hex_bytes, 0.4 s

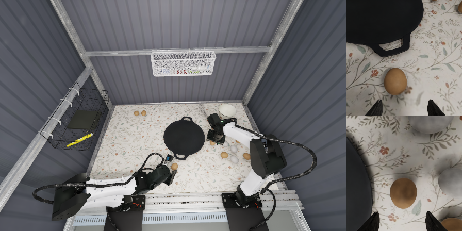R 251 821 473, 6 97 24, 94 3 -33, 54. L -22 813 282, 51 65 56, 81 -14 -57, 53. Camera 890, -1 77 64, 100 2 0

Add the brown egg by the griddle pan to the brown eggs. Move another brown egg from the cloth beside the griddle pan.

8007FD80980D8017FE6A67FA7FE8027F88008096D4
